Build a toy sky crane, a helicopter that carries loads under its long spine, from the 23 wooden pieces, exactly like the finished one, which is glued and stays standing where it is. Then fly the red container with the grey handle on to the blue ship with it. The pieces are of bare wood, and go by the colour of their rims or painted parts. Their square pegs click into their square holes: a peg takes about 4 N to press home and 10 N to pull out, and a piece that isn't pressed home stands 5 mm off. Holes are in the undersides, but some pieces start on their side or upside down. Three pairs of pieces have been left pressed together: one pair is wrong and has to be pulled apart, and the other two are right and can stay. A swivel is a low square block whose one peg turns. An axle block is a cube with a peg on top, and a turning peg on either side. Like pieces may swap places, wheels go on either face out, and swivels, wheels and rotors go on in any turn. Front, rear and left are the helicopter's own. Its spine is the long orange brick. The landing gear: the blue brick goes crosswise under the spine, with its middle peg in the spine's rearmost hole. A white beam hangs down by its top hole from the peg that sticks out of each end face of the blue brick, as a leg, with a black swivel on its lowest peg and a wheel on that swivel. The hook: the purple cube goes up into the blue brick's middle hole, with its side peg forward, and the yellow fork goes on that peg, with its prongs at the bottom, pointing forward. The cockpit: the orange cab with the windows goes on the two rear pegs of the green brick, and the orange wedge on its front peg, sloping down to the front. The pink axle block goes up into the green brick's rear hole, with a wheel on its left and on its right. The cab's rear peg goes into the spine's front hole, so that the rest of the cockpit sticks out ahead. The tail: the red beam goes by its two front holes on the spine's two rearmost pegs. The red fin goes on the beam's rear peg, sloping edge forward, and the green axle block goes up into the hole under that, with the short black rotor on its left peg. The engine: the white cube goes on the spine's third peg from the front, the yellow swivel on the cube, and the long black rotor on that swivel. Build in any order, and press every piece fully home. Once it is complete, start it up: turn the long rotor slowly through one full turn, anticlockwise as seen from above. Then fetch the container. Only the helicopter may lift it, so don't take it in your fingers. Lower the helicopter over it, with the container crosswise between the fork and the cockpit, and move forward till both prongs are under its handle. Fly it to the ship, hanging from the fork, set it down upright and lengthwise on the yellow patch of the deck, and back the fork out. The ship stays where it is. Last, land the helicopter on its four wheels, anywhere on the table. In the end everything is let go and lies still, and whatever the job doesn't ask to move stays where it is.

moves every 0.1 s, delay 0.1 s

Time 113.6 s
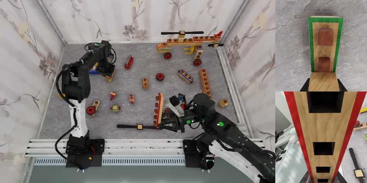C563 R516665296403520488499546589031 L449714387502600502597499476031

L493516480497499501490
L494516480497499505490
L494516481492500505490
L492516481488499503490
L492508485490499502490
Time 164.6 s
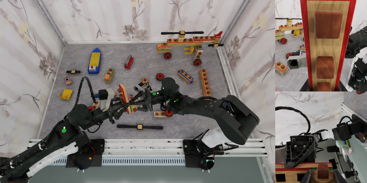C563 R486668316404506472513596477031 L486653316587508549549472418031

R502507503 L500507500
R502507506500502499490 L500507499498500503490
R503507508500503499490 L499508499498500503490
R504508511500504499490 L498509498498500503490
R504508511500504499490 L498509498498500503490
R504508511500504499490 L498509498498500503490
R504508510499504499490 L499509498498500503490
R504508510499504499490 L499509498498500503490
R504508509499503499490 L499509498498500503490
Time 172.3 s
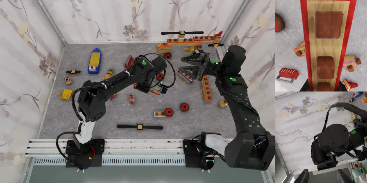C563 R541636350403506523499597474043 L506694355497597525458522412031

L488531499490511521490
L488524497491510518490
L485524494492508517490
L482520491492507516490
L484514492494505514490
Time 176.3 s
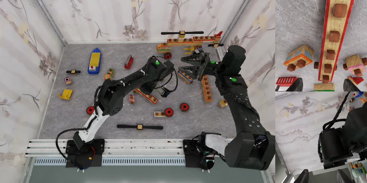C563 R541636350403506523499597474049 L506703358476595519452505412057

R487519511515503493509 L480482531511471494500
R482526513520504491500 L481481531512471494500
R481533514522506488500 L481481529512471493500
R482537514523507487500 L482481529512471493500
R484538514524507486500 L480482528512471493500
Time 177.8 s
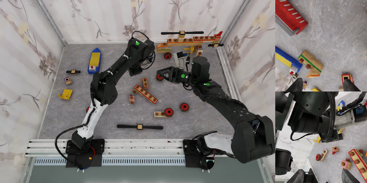C563 R521665357412528539545579543057 L481695385465591523544538419057

R492535500523499480500 L468494520514471496500
R492535498523498480500 L469495520515471496500
R493535497522498480500 L470493521516471496500
R494536496522497480500 L470493521517471496500
R495536497522497480500 L469493522518471496500
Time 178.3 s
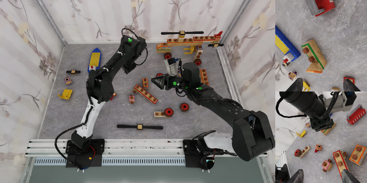C563 R516675356418538543558554561057 L470695389459589520567545441057

R496542497521497480500 L469494521518471497500
R497547496520496481500 L470494521518472497500
R499539498516497485500 L477494518516478497500
R500538497517497486500 L478495518516479497500
R500536495519496486500 L476496518516478497500
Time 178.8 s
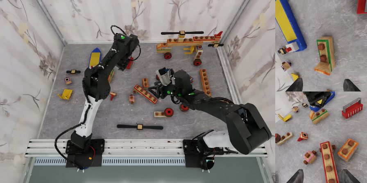C563 R514690354425547546563529572057 L460695393454587518580550467057

R500531494516496488500 L479495517515481497500
R502534492516496487500 L475494517516479498500
R502532492518495486500 L471495517517477498500
R496532495515496488500 L468495517518474498500
R491528501511497491500 L465494518519472499500
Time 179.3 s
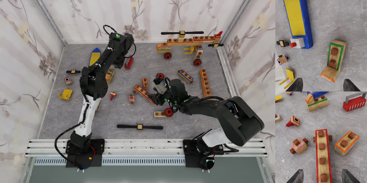C563 R514703351429552548560509579057 L453696396451586517585551489057

R493514506509499496500 L464493518521472499500
R496503505508500499500 L465493517521472499500
R498493504507500501500 L465494516521472500500
R498494502505500501500 L465493515521472500500
R499497500503500500500 L464494514521472500500
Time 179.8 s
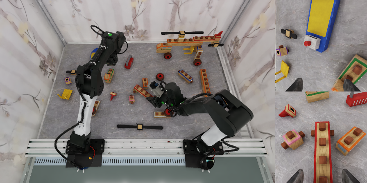C563 R512709352431553550559500581057 L439695399446583514583550526057

R500498499 L463495514521473501500
L463496513522473501500
L462497512521473502500
R501501498 L462497510521473502500
R501502497 L462495511522473502500
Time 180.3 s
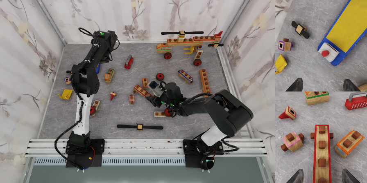C563 R511708352431551552559498581057 L428696401442580510571545554057

R501502497 L462501511522473502500
R501501498 L462507510522473503500
L462512510522474503500
L463514510523474504500
L462513510524474504500
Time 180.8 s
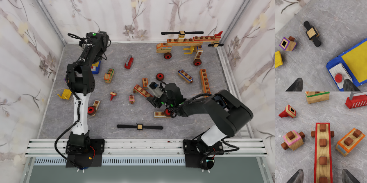C563 R512709352432552551559498581057 L415699401437578506550534580057

L462511510524474504500
L461511508524474505500
L461511507524475505500
L471509506519481505500
L474507505518483504500
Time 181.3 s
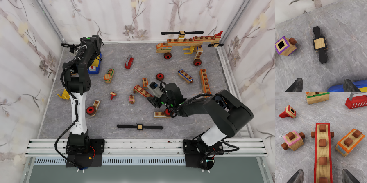C563 R511708352432552551559498581057 L402706401433575501522518596057

L476504506517485505500
L475505504516485504500
L478501504514488504500
L480501505511491504500
L482501505509494503500
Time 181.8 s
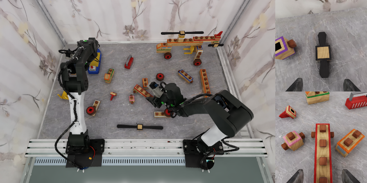C563 R511708352431552551559498581057 L397709401432573500509508599057

L483502505508495503500
L483503504507495503500
L482502504507496503500
L483502505507496503500
L484502504506496503500
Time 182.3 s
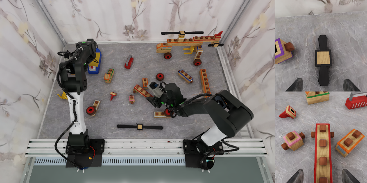C563 R511708352431552551559498581057 L395712401432573501506505600057

L486498505507497503500
L488497505506497503500
L490497504505497503500
L490495505505497503500
L490495504505498503500
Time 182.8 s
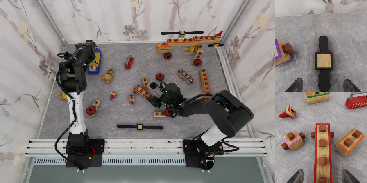C563 R512708352432552551559498581057 L393713401431573501505504600057

L490494505505498502500
L491494504505498502500
L493495502504498501500
L497496502503499501500
L500496501
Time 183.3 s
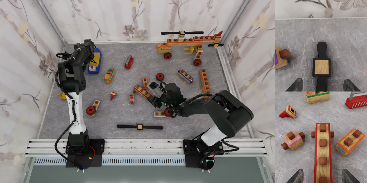C563 R512708352432552551559498581057 L391713402430571502503501600057

L501496500
L502496500
L502495500
L501495501
L502495501
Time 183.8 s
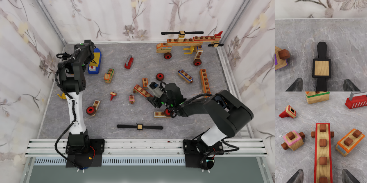C563 R512708352432552551559498581057 L390713402430571502503500600057

L502495501
L501495501
L500495500
L500496500
L501498500
hold
L500502499
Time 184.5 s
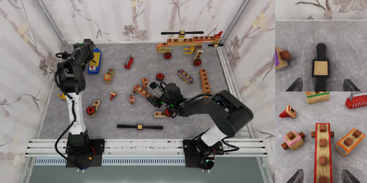C563 R512708352432552551559498581057 L390711402430571503503499600057

L500502499
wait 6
R493504505 L494507498
R487508509 L488511497
R487508510 L489510498
R483506513 L486507502
R483501516503501502500 L486505506
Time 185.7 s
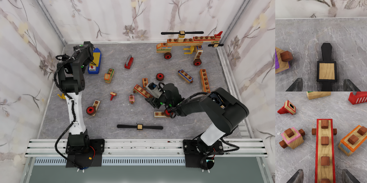C563 R510712352432554549558499581057 L388716400430571500502502600057

R482500516504501503500 L487505506
R486500514503502502500 L490505506
R488500513503502502500 L491505505
R487499513503502502500 L492505505
R487500513502502502500 L492507505
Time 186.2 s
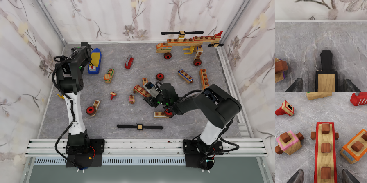C563 R507714355432553550558498581057 L385717400430571501502500600057

R487502512502502502500 L491508504
R488501512502502502500 L491508504
R490500511502502502500 L493507503
R492498509502502502500 L495507503
R493497509502502502500 L497506503
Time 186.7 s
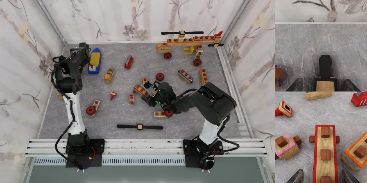C563 R505715356432553550558498581057 L383718401429571502502499600057

R493498508 L498506503
R493498508 L498506502
R493498508 L498506502
R494498506 L498506502
R497499504 L498506501
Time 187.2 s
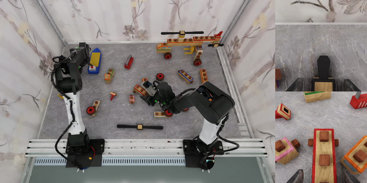C563 R503715358432552552559497581057 L383718401429571503503499600057

R499499502 L499506500
L500506500
L501506499
L502506499
L502506499
L502505499
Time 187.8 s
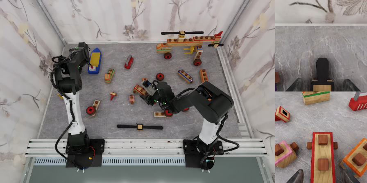C563 R503714358432551552560497580057 L382718402429571503503499600057

L501503499
hold
hold
hold
R500501500500500500460 L500500500500500500460
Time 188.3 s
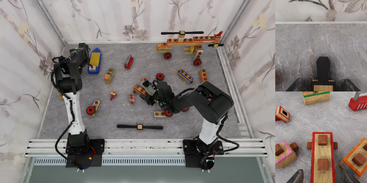C563 R503714358432551552560497580057 L382719401430571503503499600057

R500500500500500500460 L500500500500500500460
R500500500500500500461 L499500500500500500461
R500500500500500500470 L499499500500500500470
R500500500500500500470 L499500500500500500470
R500500500500500500470 L499500500500500500471
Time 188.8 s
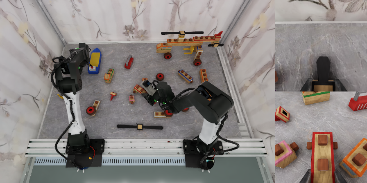C563 R503714358432551552560497580031 L382720401430571503503499600030

R500487500 L499487500
R500475499 L500475500
R496462498500496498490 L506466497499503496490
R491451498501492497490 L512458495499506492490
R484449494501486495490 L520457492499510487490
R483457486500480491490 L527454490500512484490
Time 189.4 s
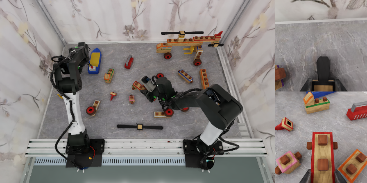C563 R501703360431551551558496582031 L384717400433575501506503600030

R489476481498482490490 L523463491500511487490
R492479473497480489490 L526471489499512486490
R494476468497478490490 L529476486498513485490
R494474471498480492490 L526479487499512486490
R492476471500478495490 L529472487501513485490
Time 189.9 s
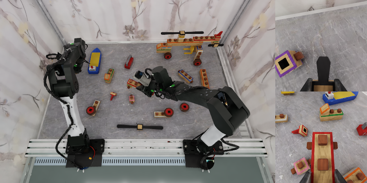C563 R495692357427558537540492591031 L391709395448585506518505598030

R492486467499475494490 L534468486502516483490
R491496464499471494490 L539467481502518481490
R489499463499469495490 L543466480502520480490
R488504462498468496490 L545467479503521480490
R489507460496468497490 L547470478503521480490
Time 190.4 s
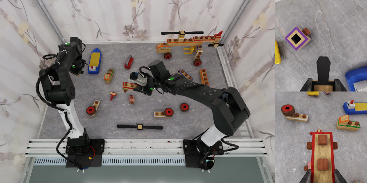C563 R490686350423561518513488598031 L402702387468594512536500593030

R494505467496476498490 L537477484503516485490
R495500467496476501490 L536477483504516486490
R495498466496475502490 L538476481505517485490
R495497471496478502490 L532478484505514487490
R495496468496477503490 L534473484507516486490
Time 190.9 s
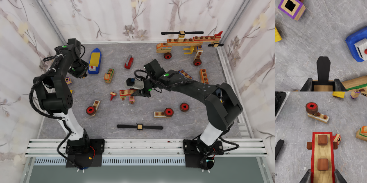C563 R485687343422562494484489598031 L414696378491598516553491584030

R496495465495475504490 L536473482507517485490
R498495468494479504490 L531478484506514488490
R498492467493478506490 L534476482507515487490
R498491465493476507490 L537475479508517486490
R499491469493480506490 L532479482507515488490
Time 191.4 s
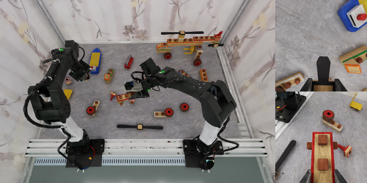C563 R482685337422559479465487593031 L423692371507598519562481576030

R499488467492479508490 L533476481509516486490
R500486464491478510490 L535475478509517485490
R500487469491481509490 L531479481508515487490
R500484468490481510490 L533476479509516486490
R501482467489480512490 L535476477510517485490
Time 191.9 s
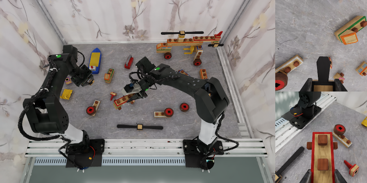C563 R479682331424551460446483582031 L432686362525594521570467563030

R502483471489483510490 L531480479508514487490
R503484473489486509490 L533477477510515486490
R505484474489488508490 L535476475511517485490
R504485477489490507490 L530480478510515487490
R504488481490493505490 L531477476511516485490
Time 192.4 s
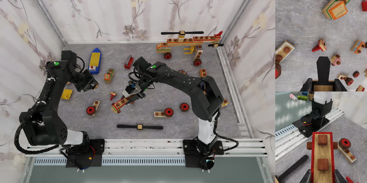C563 R478678327425542449437478574031 L441682353540589522573454550030

R505491483490495502490 L533477473512517484490
R506493485490496501490 L528481477510514486490
R506494486490497500490 L530478474512515485490
R505494486490497500490 L532476472513517483490
R505495488491498499490 L527480477511514486490
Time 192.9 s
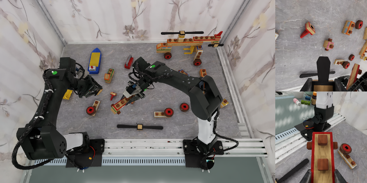C563 R478677325426538445435478572031 L449678342557579523572439533030

R504496491493498499490 L527478475512515485490
R503498495495499499490 L527478475513515484490
R502499498 L525481476511514485490
L524480477512513486490
L522481480511512487490
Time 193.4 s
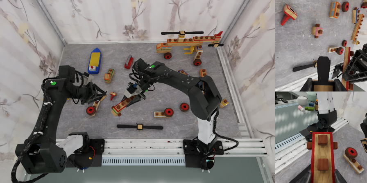C563 R479676322427535441433483573031 L455674333569569522567428517030

L520482481510511488490
L517483485509509489490
L516486488507507491490
L516490489506506492490
L516491491506505493490
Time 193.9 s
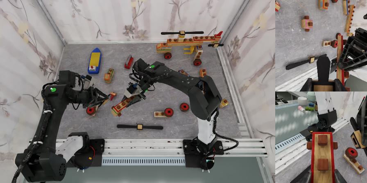C563 R479676322427535441433483573031 L459673328575563520563423509030

L515491494506504493490
L514491496505503493490
L513490497505503494490
L510489499505502494490
L509488500505502494490
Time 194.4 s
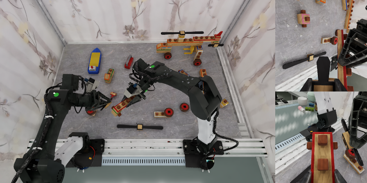C563 R479676322427535441433483573031 L462675325576562519562422507031

L507488501505502495490
L507489500504502495490
L507489500504502495490
L507489500504502495490
L506490500504502495490
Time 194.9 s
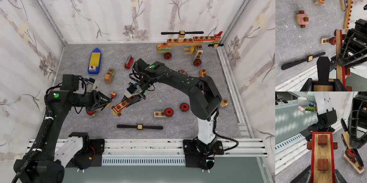C563 R479676322427535441433483573031 L462674325577560520561421506031

L504492500503502497490
L503496500
L501498500
hold
hold
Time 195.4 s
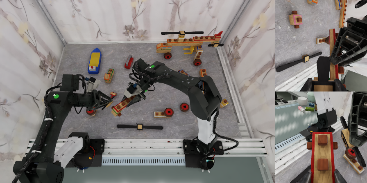C563 R479676322427535441433483573031 L464672325580557520558418502031

hold
L501501499
L503503497
L502504497
L502506497500499500490
L501507498
L502507498
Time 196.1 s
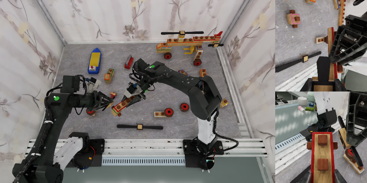C563 R479676322427535441433483573031 L465672324580556520557418501031

L502507499501499500490
L501506500
L499505501
L499503502
L499504501
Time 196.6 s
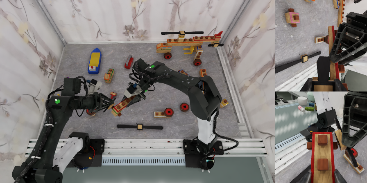C563 R479676322427535441433483573031 L466673323581555520556417500031

L499504501
L499504501
L499503501
L499502501
L499502500
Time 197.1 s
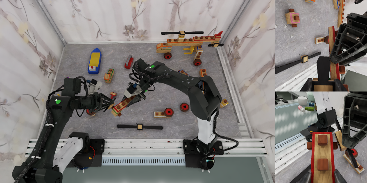C563 R479676322427535441433483573031 L466673323581555521556417500031

L499502500
hold
hold
hold
hold
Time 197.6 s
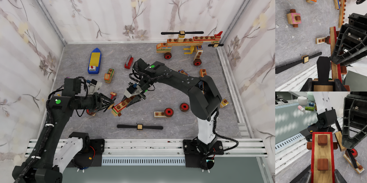C563 R479676322427535441433483573031 L466674324580556521557418501031

hold
L501500500
L502501500
L502502501
L501503502
L501503502
L501504502
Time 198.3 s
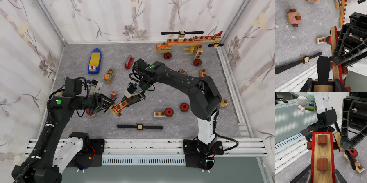C563 R479676322427535441433483573031 L466675324580556521557418501031

L502504502
L502504501
L503503500
R499498499 L503502499
R498498499 L502501498
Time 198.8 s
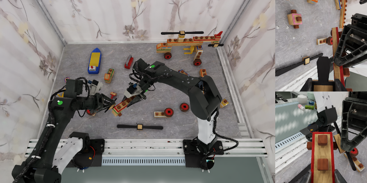C563 R479676322427536442433484573031 L467676324580556522557418500031

R498498499 L502501498
R498497499 L502501498
R498497499 L502501498
R498498499 L502501498
R498498499 L502500498
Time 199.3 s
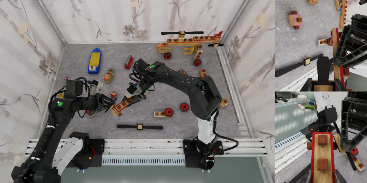C563 R479676322427536442433484573031 L466676324580556523558418500031

R498498499 L502500498
R498498499 L502500498
R498498499 L502500498
R498498499 L502499498
R499498499 L502500498
R498497500 L502500498
R498497500 L501499498
R498497500 L501499498
R498497500 L501499498
R498497500 L502499497497502497490
R499497500 L503499496495503495490
R499497500 L503499496491505492490
R498497500 L504498495488507489490
R498496500 L504497495487509487490
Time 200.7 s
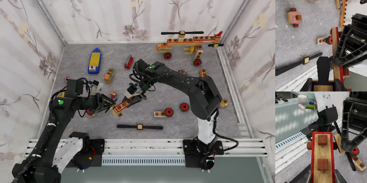C563 R480677322428537442433485573031 L467677324582554517554416505031

R497495500 L504494494487509486490
R497494500500499503490 L504492493487510485490
R497493500501499504490 L505491491488510484490
R495492504502499505490 L506491488491508487490
R493490508504500506490 L506491484493505490490
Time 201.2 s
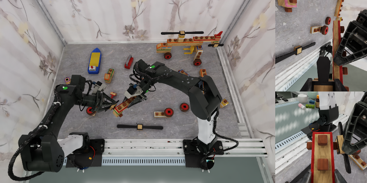C563 R480678322428538441433487574031 L468679324590545500544412517031

R491489510505500508490 L505490484496504494490
R490488511505500508490 L506491483494503495490
R491489512505500508490 L506491483492505494490
R491489512505500508490 L506492484490508494490
R490489512506500508490 L505492484489504492490
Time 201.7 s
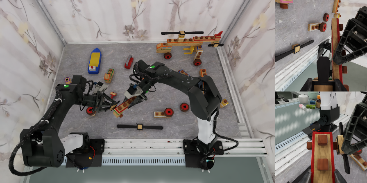C563 R480678321429537441433488573031 L469679323591542495542410515031

R490489513506501509490 L504492485489498492490
R490489514507501509490 L503491486495494495490
R490489514507501509490 L503491487497493497490
R490489515507501509490 L504491489497498500490
R490491517508501509490 L504493490496503502490
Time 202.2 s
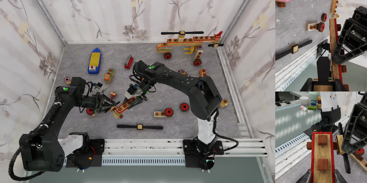C563 R480677320429536439433490573031 L469678322591541500540409514031

R490492517509501508490 L505495490492508500490
R490492517509501508490 L505496489490511498490
R489492516509501508490 L505496488488508494490
R489492515509501508490 L504495487488503491490
R489491514508501509490 L503493487492497493490
